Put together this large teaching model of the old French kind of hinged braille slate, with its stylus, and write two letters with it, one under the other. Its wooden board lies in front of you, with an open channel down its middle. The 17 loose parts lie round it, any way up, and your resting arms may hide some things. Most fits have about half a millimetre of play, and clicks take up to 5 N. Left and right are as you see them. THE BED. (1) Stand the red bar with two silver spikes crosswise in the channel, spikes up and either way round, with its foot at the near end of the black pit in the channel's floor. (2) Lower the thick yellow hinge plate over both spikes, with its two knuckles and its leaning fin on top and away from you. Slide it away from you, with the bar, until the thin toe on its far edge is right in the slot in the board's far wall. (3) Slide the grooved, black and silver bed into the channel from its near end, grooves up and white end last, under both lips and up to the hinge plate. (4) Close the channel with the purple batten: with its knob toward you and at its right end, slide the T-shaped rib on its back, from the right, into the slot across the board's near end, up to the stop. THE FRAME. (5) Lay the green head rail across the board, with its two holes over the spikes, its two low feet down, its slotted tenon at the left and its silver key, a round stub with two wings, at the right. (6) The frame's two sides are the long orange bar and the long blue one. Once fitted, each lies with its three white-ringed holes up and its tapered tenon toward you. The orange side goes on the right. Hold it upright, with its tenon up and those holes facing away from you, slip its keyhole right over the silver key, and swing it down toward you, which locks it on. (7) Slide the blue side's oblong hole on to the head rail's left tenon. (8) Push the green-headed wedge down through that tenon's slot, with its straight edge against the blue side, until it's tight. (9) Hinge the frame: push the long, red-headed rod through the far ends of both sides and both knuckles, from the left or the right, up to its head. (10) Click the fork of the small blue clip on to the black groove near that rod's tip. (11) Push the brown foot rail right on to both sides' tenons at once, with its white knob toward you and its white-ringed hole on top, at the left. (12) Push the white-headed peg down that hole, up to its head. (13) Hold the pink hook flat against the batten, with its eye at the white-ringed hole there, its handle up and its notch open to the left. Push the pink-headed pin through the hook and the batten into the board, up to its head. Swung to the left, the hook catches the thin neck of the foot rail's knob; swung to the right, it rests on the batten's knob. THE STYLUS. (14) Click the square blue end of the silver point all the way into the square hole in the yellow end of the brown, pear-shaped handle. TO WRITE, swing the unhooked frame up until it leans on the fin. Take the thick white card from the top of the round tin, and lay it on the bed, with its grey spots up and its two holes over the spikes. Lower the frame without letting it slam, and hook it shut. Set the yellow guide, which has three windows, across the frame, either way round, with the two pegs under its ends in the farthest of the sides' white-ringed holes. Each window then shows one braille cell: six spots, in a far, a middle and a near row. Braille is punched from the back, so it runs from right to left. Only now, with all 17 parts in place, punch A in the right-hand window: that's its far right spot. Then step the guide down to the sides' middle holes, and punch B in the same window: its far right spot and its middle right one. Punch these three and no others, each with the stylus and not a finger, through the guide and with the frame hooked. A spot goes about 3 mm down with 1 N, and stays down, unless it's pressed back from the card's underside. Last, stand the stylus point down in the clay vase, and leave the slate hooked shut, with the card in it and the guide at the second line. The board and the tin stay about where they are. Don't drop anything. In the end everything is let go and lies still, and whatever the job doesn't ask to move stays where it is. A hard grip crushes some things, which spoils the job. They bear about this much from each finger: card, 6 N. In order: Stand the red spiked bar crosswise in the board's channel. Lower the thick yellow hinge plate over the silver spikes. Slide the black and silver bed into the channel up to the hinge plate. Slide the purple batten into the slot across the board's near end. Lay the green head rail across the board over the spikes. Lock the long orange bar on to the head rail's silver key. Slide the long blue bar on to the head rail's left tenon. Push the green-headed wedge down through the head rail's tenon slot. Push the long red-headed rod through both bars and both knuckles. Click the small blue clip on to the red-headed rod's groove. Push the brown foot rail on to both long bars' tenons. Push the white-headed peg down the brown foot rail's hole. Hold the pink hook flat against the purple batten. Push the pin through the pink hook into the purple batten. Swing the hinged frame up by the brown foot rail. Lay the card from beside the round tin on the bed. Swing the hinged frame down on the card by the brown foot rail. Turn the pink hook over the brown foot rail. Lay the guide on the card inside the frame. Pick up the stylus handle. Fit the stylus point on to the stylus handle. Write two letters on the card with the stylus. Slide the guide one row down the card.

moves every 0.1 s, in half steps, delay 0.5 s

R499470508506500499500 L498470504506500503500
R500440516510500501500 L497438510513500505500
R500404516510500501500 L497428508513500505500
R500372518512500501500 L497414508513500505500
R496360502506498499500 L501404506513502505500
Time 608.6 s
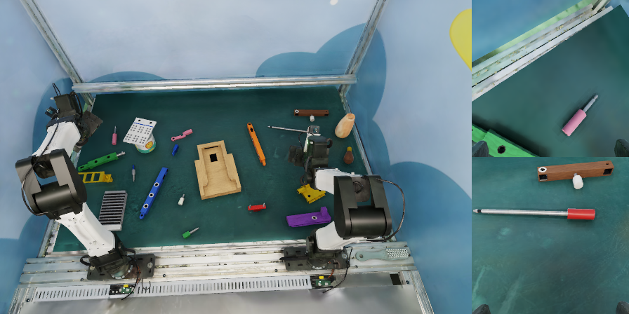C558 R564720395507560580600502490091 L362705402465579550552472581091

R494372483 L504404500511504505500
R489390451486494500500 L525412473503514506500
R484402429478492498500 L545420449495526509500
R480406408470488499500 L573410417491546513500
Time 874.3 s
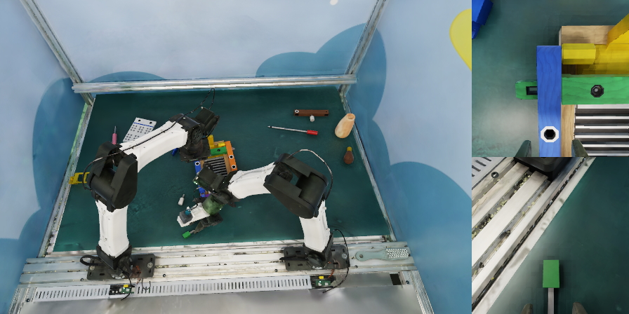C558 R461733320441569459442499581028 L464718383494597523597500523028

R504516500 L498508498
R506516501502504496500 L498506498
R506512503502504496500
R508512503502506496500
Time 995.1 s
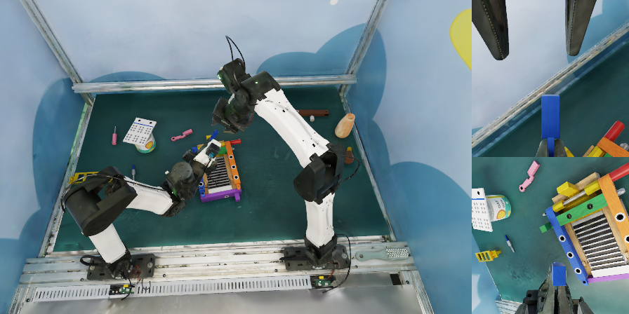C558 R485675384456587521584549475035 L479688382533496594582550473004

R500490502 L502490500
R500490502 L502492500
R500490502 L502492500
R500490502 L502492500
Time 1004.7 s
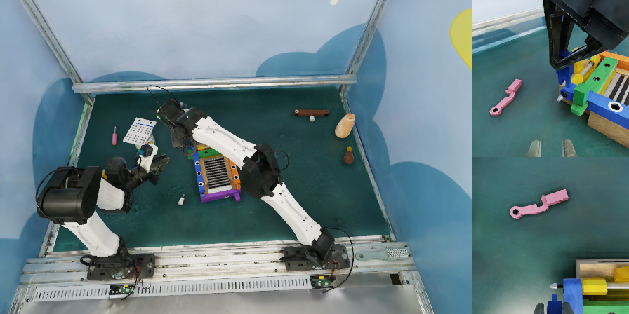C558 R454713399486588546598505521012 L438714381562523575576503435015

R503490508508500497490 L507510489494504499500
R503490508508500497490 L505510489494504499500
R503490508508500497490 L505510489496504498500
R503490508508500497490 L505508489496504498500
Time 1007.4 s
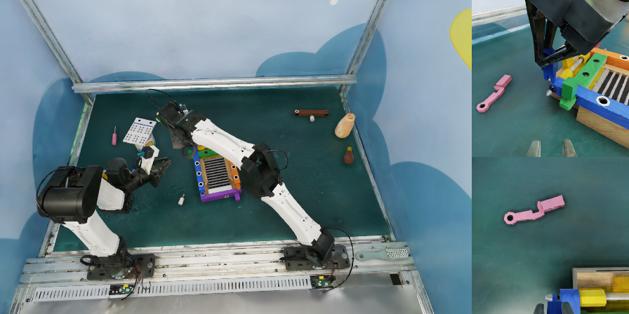C558 R454715400488586550598501521012 L439715379565525572574499433015

R504502500
R504496500
R500486502
R498480502501500506490
R498472504503500508490
R498474502503500506490
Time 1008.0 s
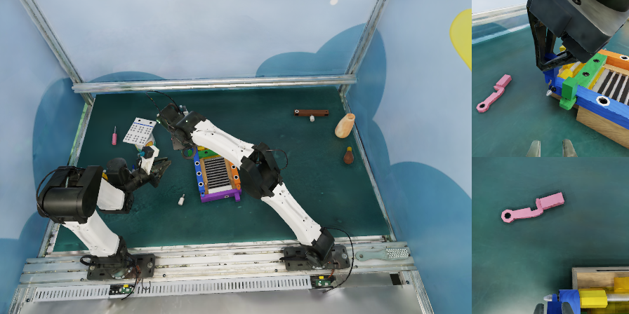C558 R455717400489587549598500521012 L439715379565525572574499433015

R498474502503500506490
R498470502503500506490
R498470502503500506490
R498470502503500506490
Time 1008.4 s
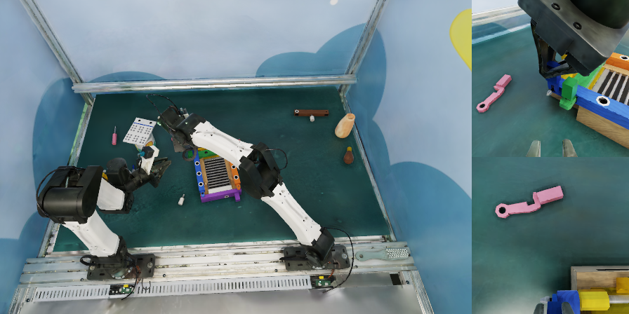C558 R455719400490587548598499522012 L439715379565525572574499433015

R498470502503500506490
R500470502503500506490
R498472502501500506490
R500476502
R500484502
R500484502
R500484502
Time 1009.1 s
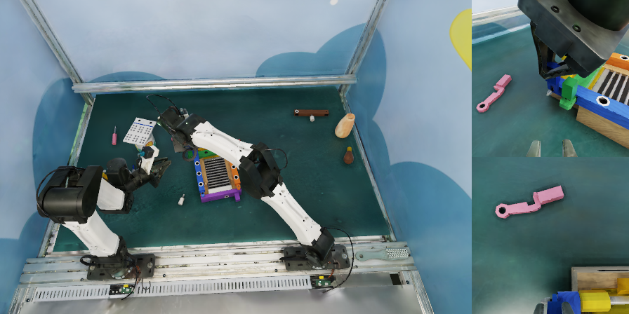C558 R455719400490587548598499522012 L439715379565525572574499433015

R500484502
R500484502
R500486502
R500484502
R500484502
R500484502
R500486502
R500486502
R500486500
R498486500
R500492500
R502498500
R504504502498500502490
R504510500
R502514500498500500490
R504516500
R504516502
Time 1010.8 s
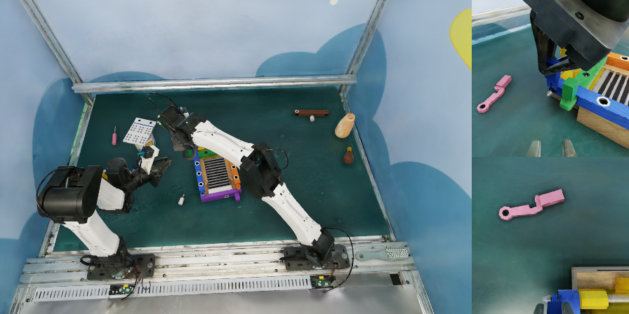C558 R455718400489586549598500522012 L439715379565525572574499433015

R506520503496502502490
R506520501
R506524499
R508522499
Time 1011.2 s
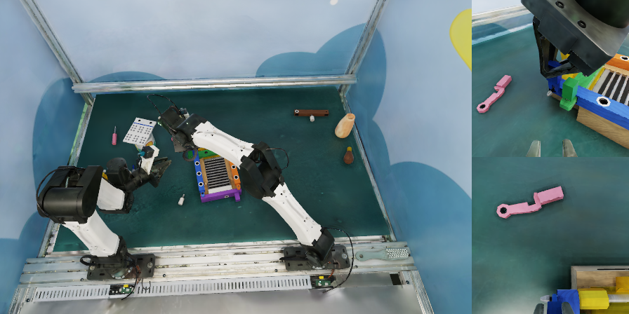C558 R455719399489587549598500522012 L439715379565525572574499433015

R504518502496502500490
R502516504498502502490
R502514504
R504516504
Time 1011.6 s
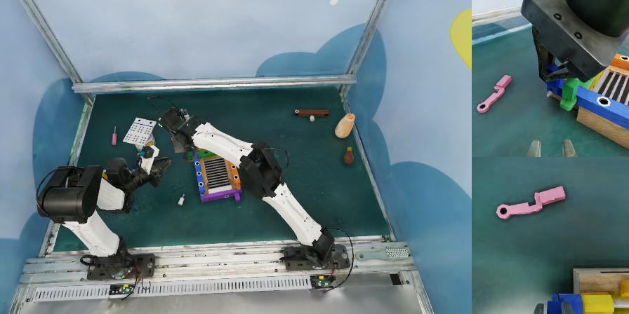C558 R455720400488586549598500522012 L439715379565525572574499433015

R504514504
R504512504
R504510504
R504508504
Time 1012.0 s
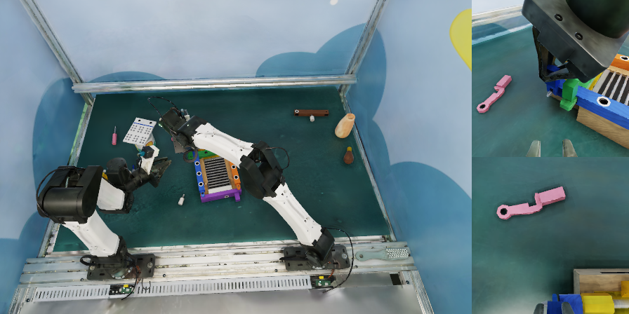C558 R455720400488586550598501522012 L439715379565525572574499433015

R504508504
R504510504
R504510504
R504508504
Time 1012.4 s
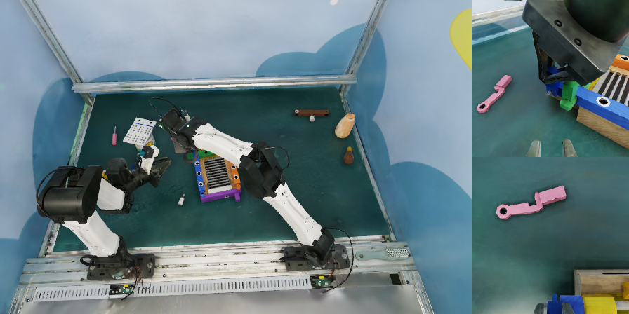C558 R455721400488586550598501522012 L439715379565525572574499433015

R504508504
R504510504
R504508504
R504510504
R504510504
R504508504
R504510504
R504508504
R504508504
R504510504
R504510504
R504508504
R504510504
R504508504
R504510504
R510518497494502497490
R513528490491500493490
R521542486487500489490
R526556479482500486490
R532566476480500482490
R537578472478500480490
R530562479482500484490
R521544486487500489490
R513528490491500493490
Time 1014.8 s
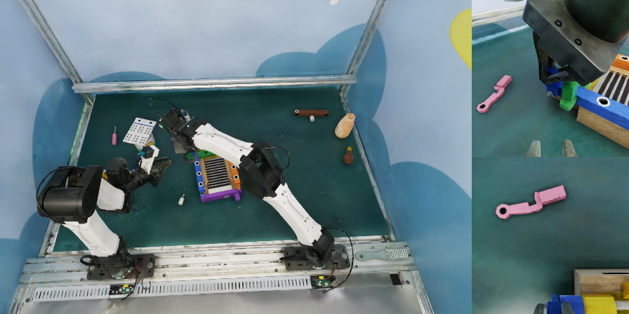C558 R455721400488586550597501522012 L439715379565525572574499433015

R508514495494500497490
R504506500498500498490
R500496502500502502490
R500496502
R500496502
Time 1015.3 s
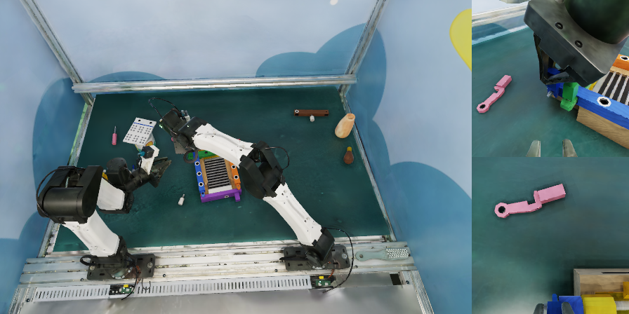C558 R455722400488586549598501522012 L439715379565525572574499433015

R502496504
R502496504
R502496504
R502496504
R502496504
R500496502
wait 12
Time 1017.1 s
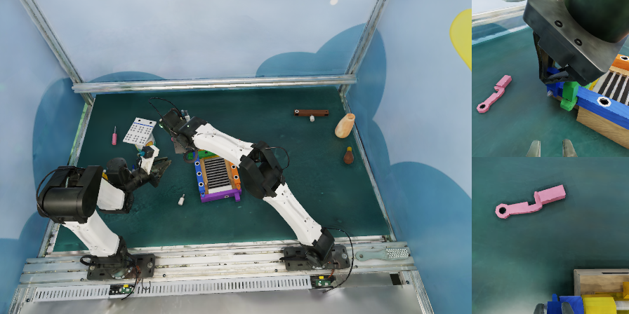C558 R455721400488586549598501522012 L439715379565525572574499433015

R500500502500500500514
R500500502500500500507
hold
R502504500
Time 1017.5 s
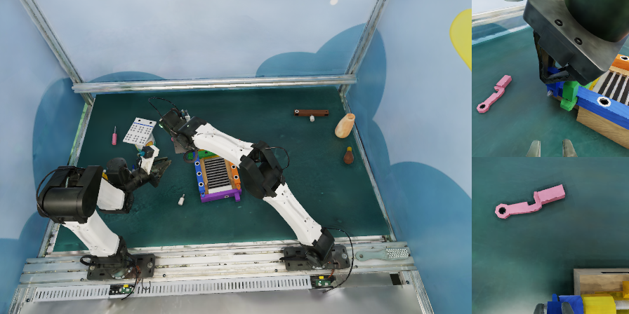C558 R455721400488586549598501522012 L439715379565525572574499433015

R504506498
R504506498
R504506500
R504506500
R504506498
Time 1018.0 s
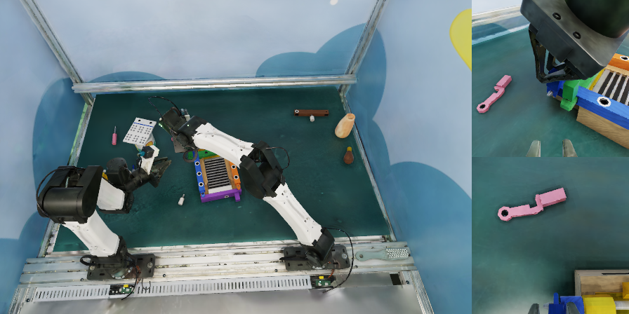C558 R454720400487586550598502522018 L439715379565525572574499433015

R504502496
R503500494
R505490487
R506480481
R515466486
R521454494
R546454519498502496500
R567458541496504496500
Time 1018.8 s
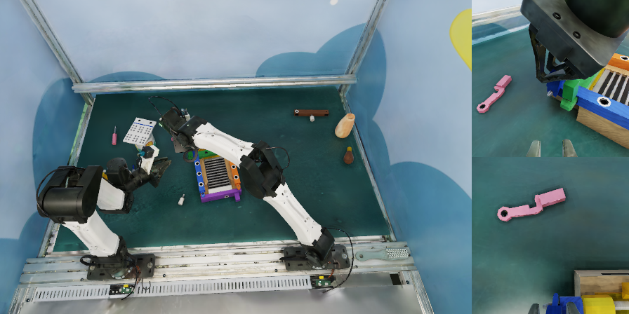C558 R455720400488586550598502521018 L439715379565525572574499433015

R601468575495506494500
R623476593495506494500
R633486596495502494500
R635494592493500495500
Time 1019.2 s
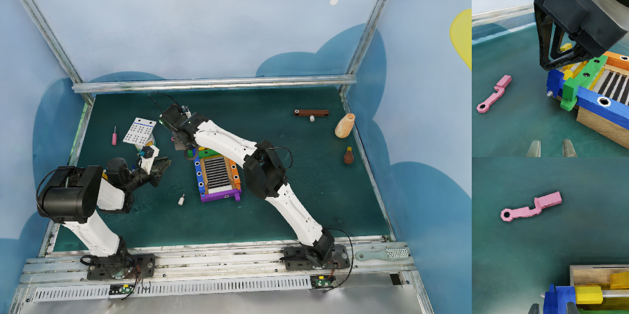C558 R456715399487586550598502521018 L439715379565525572574499433015

R632500580493496495500
R631508574495494494500
R634512566496494496508
R638516561498494498508
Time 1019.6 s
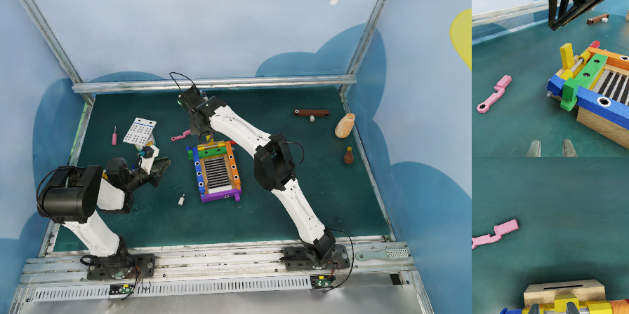C558 R473709413492586550599502513018 L439715379565525572574499433015

R641522555498494498510
R642524551500494500506
R642528545502494500507
R643530538504492500500
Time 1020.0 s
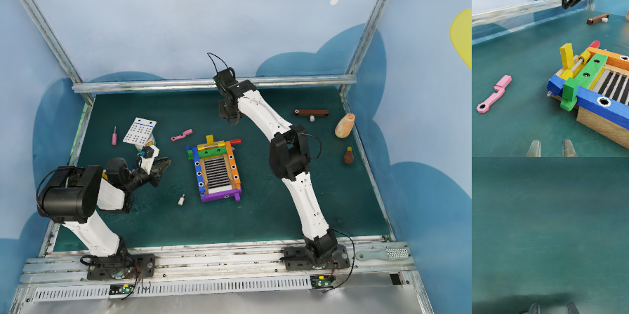C558 R498709429496588548600501506020 L439715379565525572574499433015

R642530532506492499500
R644532528506492499500
R643536520508492499500
R642542514508492499500
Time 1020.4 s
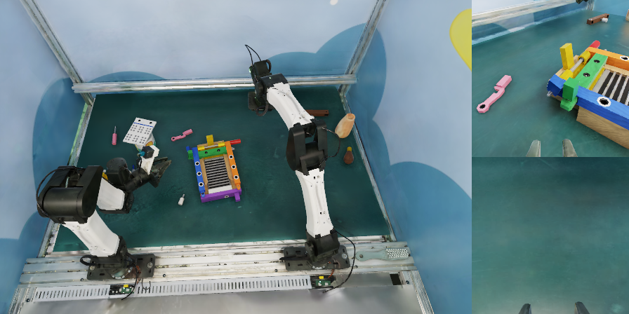C558 R525711439499589547600501501031 L439715379565525572574499433015

R627552506508492499500
R611554504508492499500
R571548504508490499500
R539542506508488499500
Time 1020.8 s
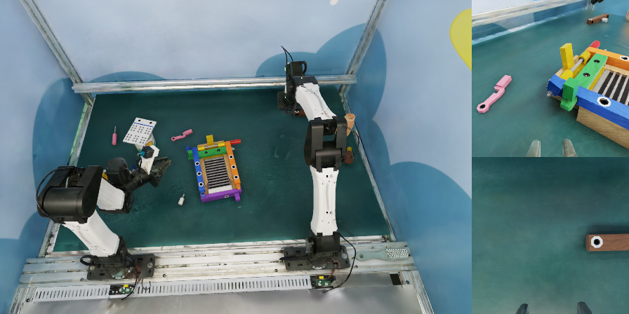C558 R553716443501588547600500497034 L439715379565525572574499433015

R509532507506488501500
R491528505504488502500
R484522504502488502500
R484524500500490502500
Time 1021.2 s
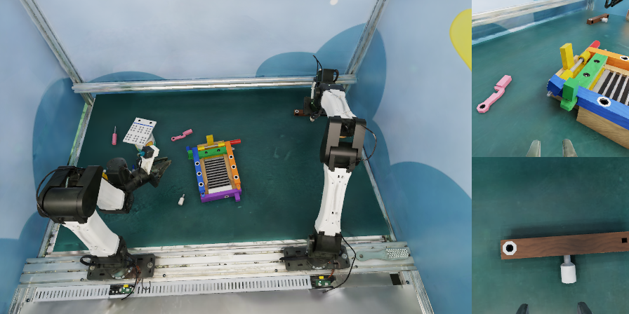C558 R578723443503588548600500493034 L439715379565525572574499433015

R484524498498490502500
R484524498498492502500
R484524498498492500500
R484524498498492500500
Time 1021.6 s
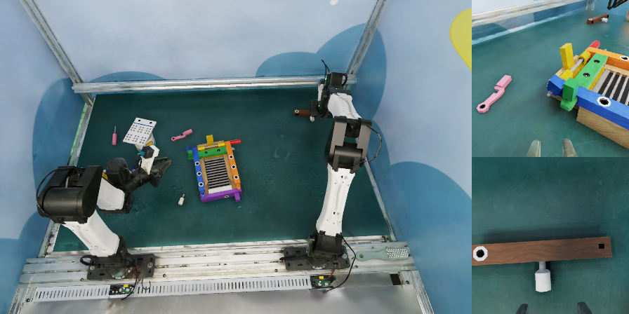C558 R583724444503586551600500494034 L439715379565525572574499433015

R485524496498492500500
R487524495498494500500
R487524495498494500500
R487524495498494500500
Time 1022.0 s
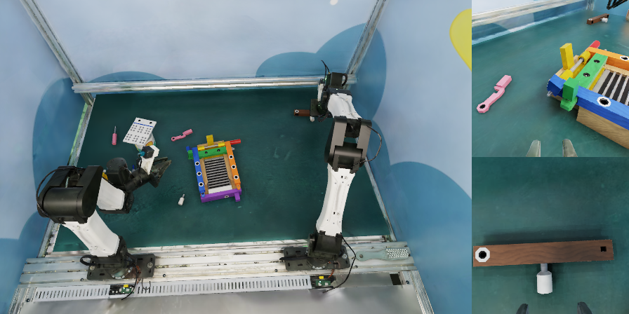C558 R583724444502586552600500495034 L439715379565525572574499433015

R488522497498494500500
R488522497498494500500
R487522495498494500500
R488522497498494500500
R488522497498494500500
R488522497498494500500
R488522497498494500500
R487522495498494500500
R489520495498494502500
R490516497498494502500
R490510501
R492510501
R492510501
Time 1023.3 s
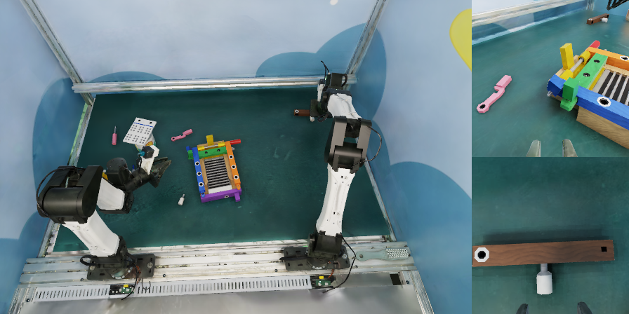C558 R583725444502585552600500496034 L439715379565525572574499433015

R492510499
R494510499
R494510499
R496510498
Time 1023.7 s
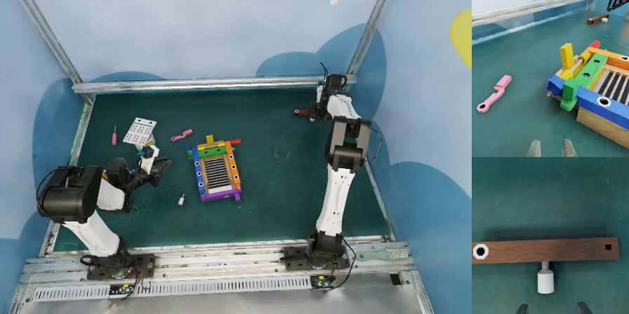C558 R583726444502586551600500497034 L439715379565525572574499433015

R496510498
R498510500
R500512502498502500500
R493526507498500500500
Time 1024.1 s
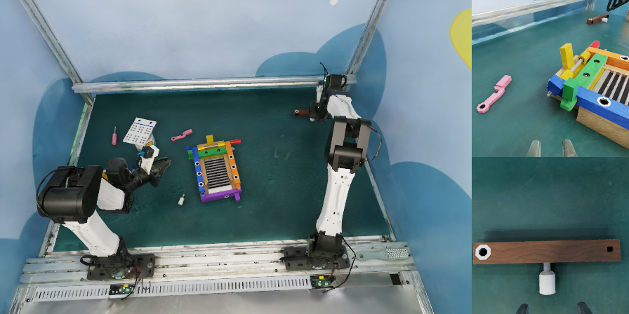C558 R582726444501585552600500498034 L439715379565525572574499433015

R487538510
R487540510
R485550508496498500500
R489556505494498501500
R491556505494500501500
R492556503494500501500
R492552503494500501500
R492550503
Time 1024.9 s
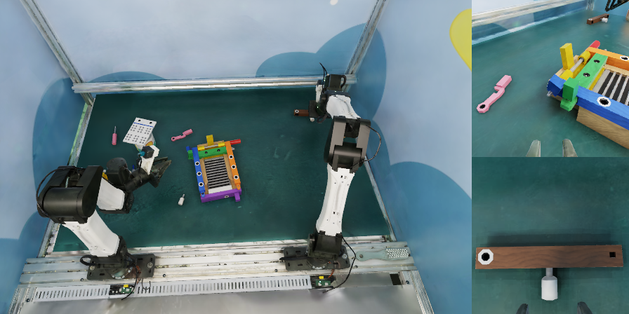C558 R581726445501585553600500499034 L439715379565525572574499433015

R492548501494500501500
R492546501494500501500
R492544501494500501500
R492542501494500501500
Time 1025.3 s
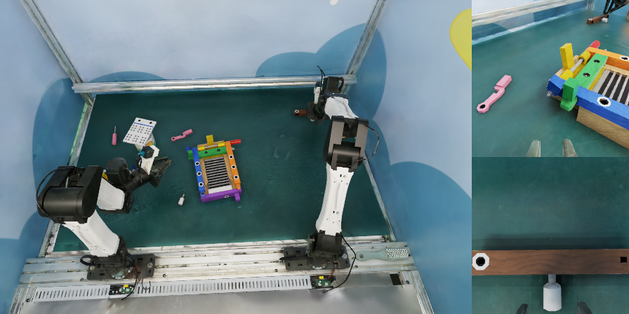C558 R581730446500585553600500499034 L439715379565525572574499433015

R492538499494500501500
R492534499
R494532499
R494532499
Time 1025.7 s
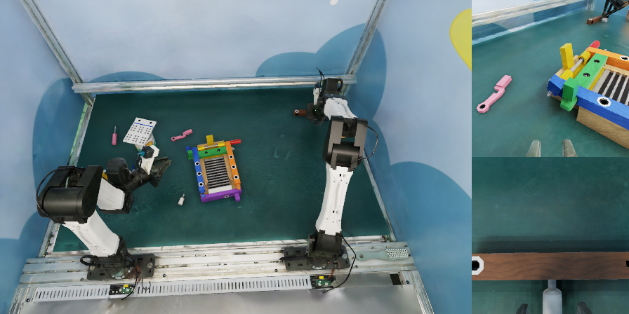C558 R581732447500585553600500499034 L439715379565525572574499433015

R492532499
R492532499
R494532499
R494532499
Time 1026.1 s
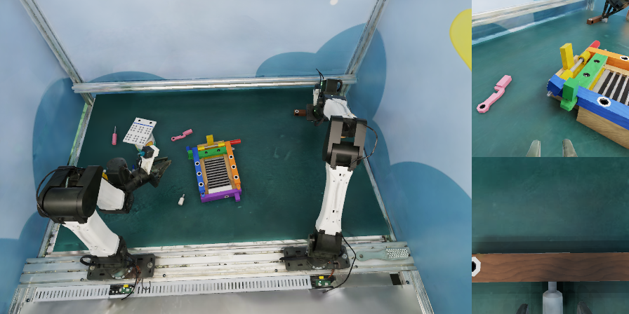C558 R581733447500585553600500499034 L439715379565525572574499433015

R494532499
R492532499
R494532499
R494526499
R496518500
R496514500
R496514500
R496514500
R496514500
R496514500
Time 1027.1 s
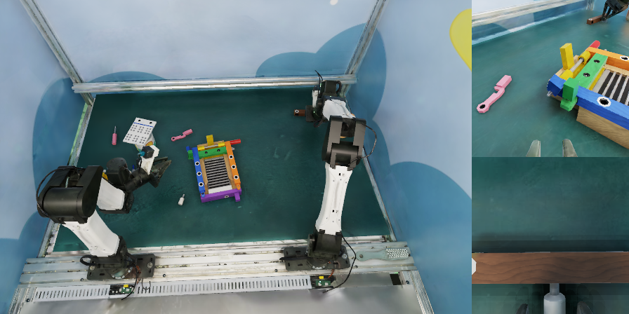C558 R581735447500585552600500499034 L439715379565525572574499433015

R496514500
R498510500
hold
R502498504
R502498504
R502496504
R502496504500502500492
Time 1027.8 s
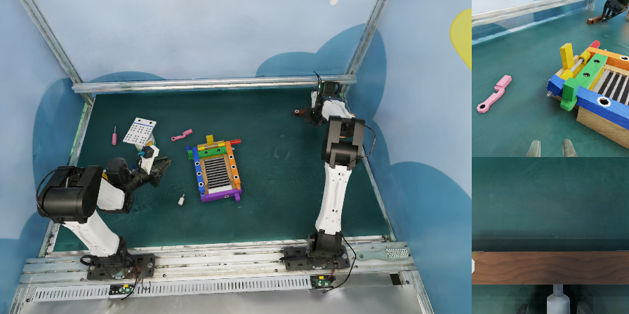C558 R580737446500586551600501500034 L439715379565525572574499433015

R502498504500502500492
R502496502500502500484
R502498502500502500484
R502496502500502500486
R502496502500502500489
R502498502500502500490
